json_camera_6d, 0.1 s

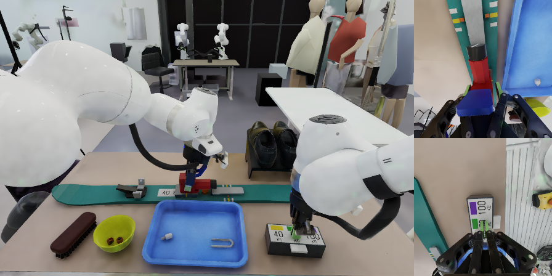R 244 261 626, 0 88 48, -8 48 -88, 1. L -67 159 822, -19 86 47, 2 48 -88, 62. Camera 590, 0 -88 -47
{"right": {"position": [0.244, 0.261, 0.626], "rotation": [0.997, 0.037, -0.067, -0.076, 0.477, -0.875], "gripper": 0.001}, "left": {"position": [-0.067, 0.159, 0.822], "rotation": [0.982, 0.156, 0.103, 0.016, 0.480, -0.877], "gripper": 0.062}}

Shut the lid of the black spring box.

{"right": {"position": [0.244, 0.265, 0.627], "rotation": [0.997, 0.037, -0.067, -0.076, 0.477, -0.876], "gripper": 0.000}, "left": {"position": [-0.066, 0.118, 0.800], "rotation": [0.983, 0.155, 0.102, 0.015, 0.481, -0.877], "gripper": 0.060}}
